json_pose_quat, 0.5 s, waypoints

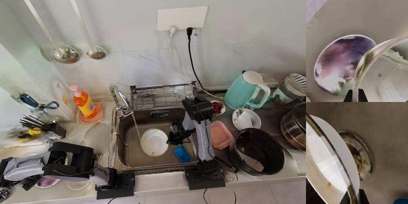R 235 -85 -138, 1 56 -83, -13 -82 -56, 11. L 43 580 140, 23 30 -93, 64 67 38, 8. Camera -141 26 902, 57 -3 -82, -9 -100 -3
{"right": {"position": [0.235, -0.085, -0.138], "rotation": [0.293, -0.954, 0.063, 0.012], "gripper": 0.011}, "left": {"position": [0.043, 0.580, 0.140], "rotation": [0.052, 0.359, 0.913, 0.186], "gripper": 0.008}}

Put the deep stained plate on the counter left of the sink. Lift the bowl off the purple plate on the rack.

{"right": {"position": [0.246, -0.074, -0.101], "rotation": [0.317, -0.947, 0.050, -0.011], "gripper": 0.000}, "left": {"position": [0.050, 0.671, 0.161], "rotation": [0.038, 0.269, 0.930, 0.247], "gripper": 0.000}}
